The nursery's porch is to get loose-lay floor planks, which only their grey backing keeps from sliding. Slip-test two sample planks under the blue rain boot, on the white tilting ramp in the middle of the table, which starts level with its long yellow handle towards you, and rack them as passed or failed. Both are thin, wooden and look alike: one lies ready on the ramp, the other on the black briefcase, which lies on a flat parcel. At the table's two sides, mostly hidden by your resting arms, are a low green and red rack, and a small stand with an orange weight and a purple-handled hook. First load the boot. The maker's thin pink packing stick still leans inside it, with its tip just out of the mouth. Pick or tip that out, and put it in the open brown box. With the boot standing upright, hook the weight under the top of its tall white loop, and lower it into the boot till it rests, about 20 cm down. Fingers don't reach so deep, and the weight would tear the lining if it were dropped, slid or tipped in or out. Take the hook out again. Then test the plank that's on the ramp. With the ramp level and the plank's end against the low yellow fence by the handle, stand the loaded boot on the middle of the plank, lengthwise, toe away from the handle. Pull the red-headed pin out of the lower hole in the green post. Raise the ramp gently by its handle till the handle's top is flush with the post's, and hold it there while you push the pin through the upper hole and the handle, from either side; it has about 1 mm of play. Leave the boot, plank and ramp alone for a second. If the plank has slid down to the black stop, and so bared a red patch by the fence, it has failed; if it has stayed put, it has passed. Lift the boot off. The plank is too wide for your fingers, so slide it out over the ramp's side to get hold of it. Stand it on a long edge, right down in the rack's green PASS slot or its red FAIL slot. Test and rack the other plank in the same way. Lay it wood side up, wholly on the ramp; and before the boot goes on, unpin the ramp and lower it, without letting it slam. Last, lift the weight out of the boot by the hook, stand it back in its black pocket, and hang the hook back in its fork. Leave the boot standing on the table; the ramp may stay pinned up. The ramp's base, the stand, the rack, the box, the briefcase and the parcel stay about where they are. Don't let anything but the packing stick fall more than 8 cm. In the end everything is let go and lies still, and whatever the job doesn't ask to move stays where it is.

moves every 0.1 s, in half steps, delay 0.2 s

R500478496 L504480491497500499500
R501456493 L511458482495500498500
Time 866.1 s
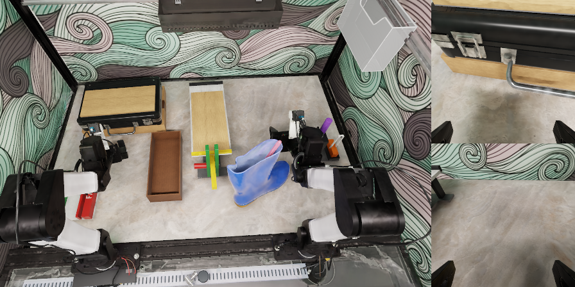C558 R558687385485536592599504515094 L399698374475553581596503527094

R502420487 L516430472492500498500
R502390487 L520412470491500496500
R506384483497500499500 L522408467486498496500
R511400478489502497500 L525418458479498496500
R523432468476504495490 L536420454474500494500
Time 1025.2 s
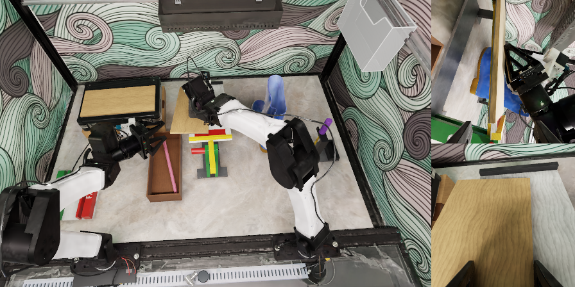C558 R486679403487571570599511507056 L458669370574522564506404526058

R560394489501506493500
R562374460507506496500
R566354430512506500500
R558360444516508505500
R543378439516508505500
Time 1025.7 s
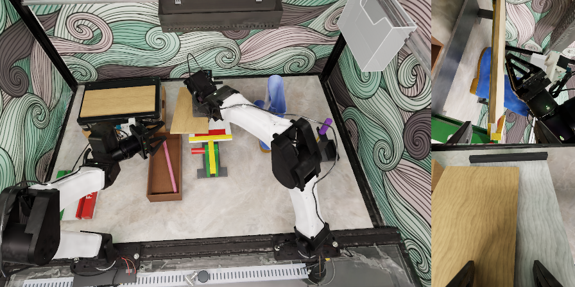C558 R492673397491578562600505507056 L458669370574522564506404526058

R531412437514510504500
R531436425509512500500
R534440446511514499500
R531430450514516501500
R528432448515518503500
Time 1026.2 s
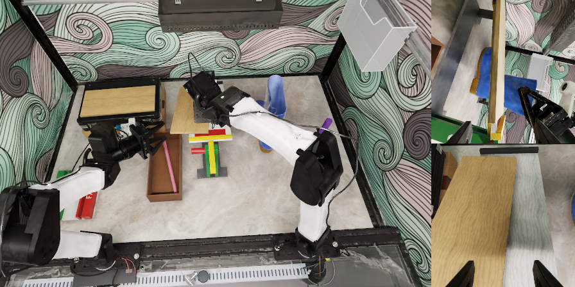C558 R492664381489579560599505511056 L458669370574522564506404526058

R522438430514518501500
R524440449515516503500
R529440449515518503494
R535442448517518502494
R534444435517518502500
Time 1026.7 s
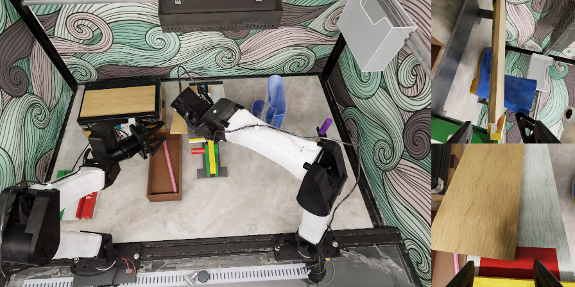C558 R489663367491581558599503511054 L458669370574522564506404526058

R531442450518516504500
R535440453520516503500
R541442451522518502500
R544444440522518502500
R539442455523516503500
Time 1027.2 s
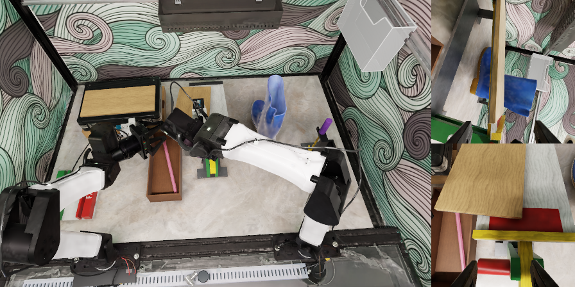C558 R488662353495581558600500509051 L458669370574522564506404526058

R545440458524516505494
R552438457525516504494
R555438443527514503500
R548438459526512506500
R554448469527512508500
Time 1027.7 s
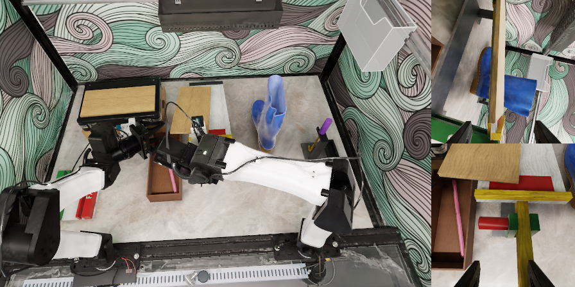C558 R489661337497579561599496510046 L458669370574522564506404526058

R557456479530512508500
R557458479530510508500
R546454481529508511500
R538450502527510512500
R533460522525512511500
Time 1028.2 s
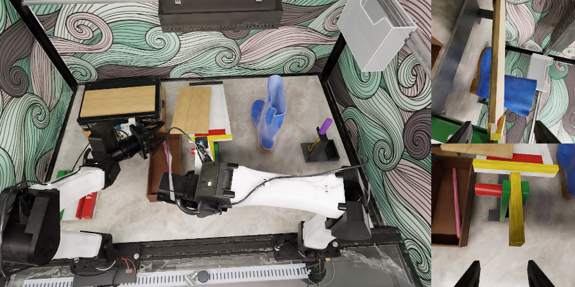C558 R493661326497576565599494512046 L458669370574522564506404526058

R530468533522512511500
R527474535520510511500
R521470534520508514500
R517466534521508516500
R516464537521508516500
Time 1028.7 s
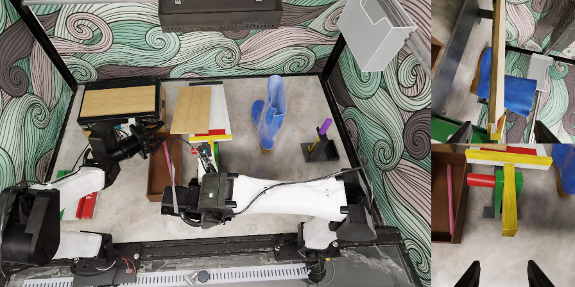C558 R495664324499574567599492511046 L458669370574522564506404526058

R517466539520508514500
R518462536520508514500
R517456534520506514500
R518452531520506514500
R519450530519506512500
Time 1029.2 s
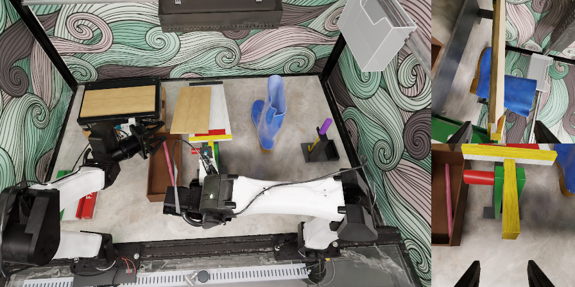C558 R495667325498574567599493510046 L458669370574522564506404526058

R519450530519506512500
R519452530518508511500
R517456527517506509500
R513468518515504506500
R506482510510502501500
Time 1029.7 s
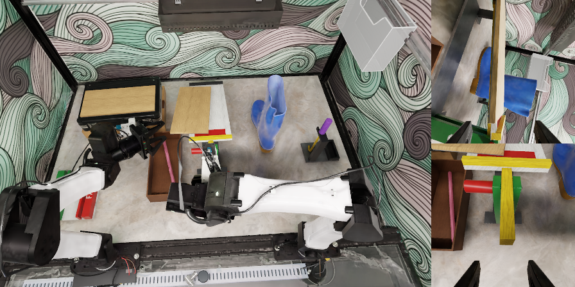C558 R496664327496572569600497509046 L458669370574522564506404526058

R501494506
hold
hold
R499504498
R499504498
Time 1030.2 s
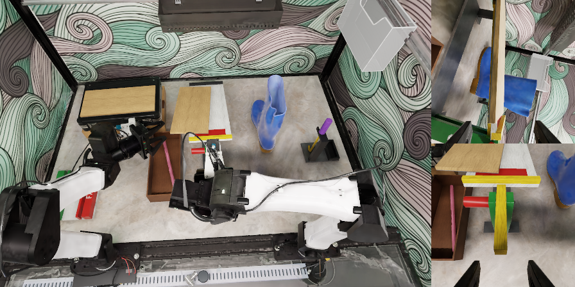C558 R497660329496568574600499507046 L458669370574522564506404526058

R499504498
R499504498
R499504498
R499504498
R500504500
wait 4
L505504518
L513508534
L519510554502504499500
L521502566505504497500
L522496568508504498500
L526494566510504497500
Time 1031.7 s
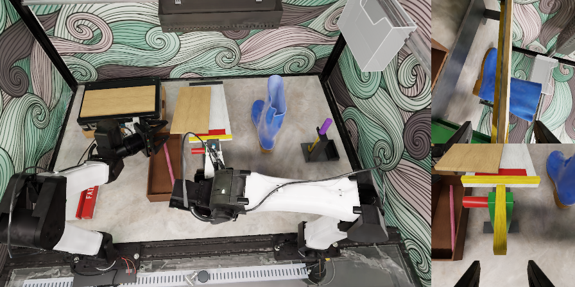C558 R497660329496568574600498507046 L460674376575525562507405529058

L531492554510504497500
L535494545508502498500
L535494538505500497500
L534492536505498497500
L521492529505496497500
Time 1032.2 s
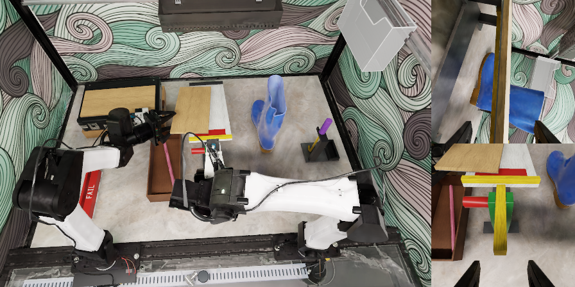C558 R497661329496568574600498507046 L466676385577523559508404527058

L507492521503496498500
L499490514503494498481
L498488513503496498481
L498488513503496498470
L497488511503496498480
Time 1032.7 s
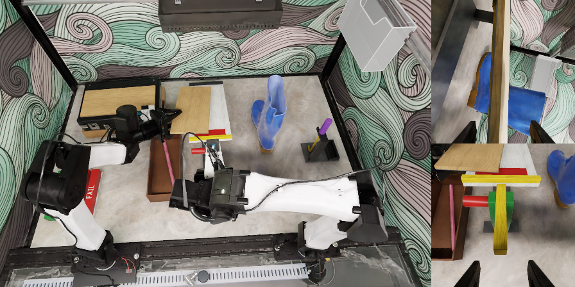C558 R497661329496568573600498507046 L469676388578523559508404527040

L499490510503496498470
L498490508503496498480
L499490507503498498493
L499498503499498498494
L499484503499498498494
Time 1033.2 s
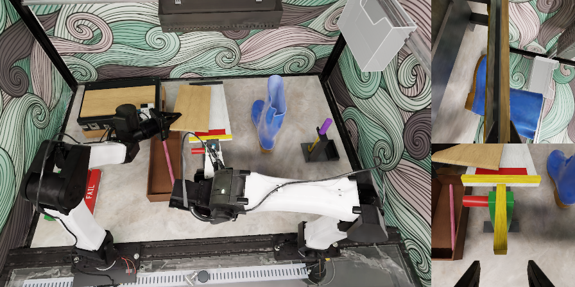C558 R497661329496568573600498507046 L469674389577521560507403525008

L498468501
L496450500
L495436496
L493426492
L493418492507502501494
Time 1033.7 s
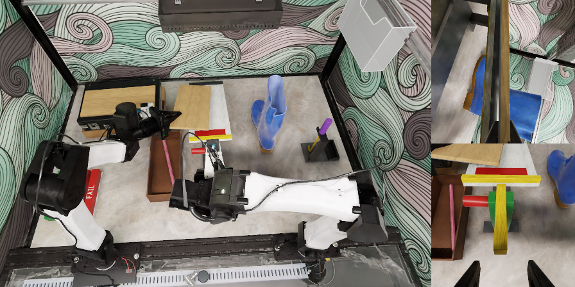C558 R497661329496568573600498507046 L469673389576523560506404529008

L495428496509502500494
L498442497511502499494
L500456496511502499494
L499462494511502499494
L498458497513502499494
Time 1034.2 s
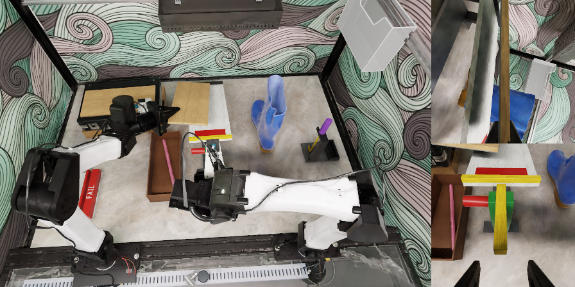C558 R497661329496568573600498507046 L469667389576525560507405531008

L498456497515502498494
L501458497515502498494
L499466498512502498494
L500478500509502500494
L501488502507502501494
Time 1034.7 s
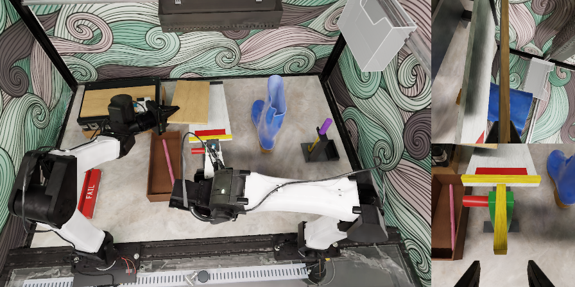C558 R497661329496568573600498507046 L469664388576523561506404529008

L501492502
L501492502
L501494502
hold
hold
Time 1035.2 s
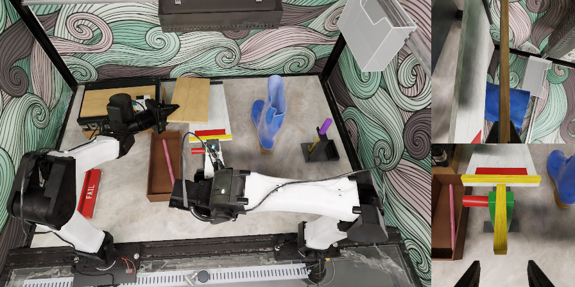C558 R497661329496568573600498507046 L469662388577522561507404526008

hold
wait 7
L485494486500500509494
L471484468501502518494
L455474449502502529494
L447470436502504536494
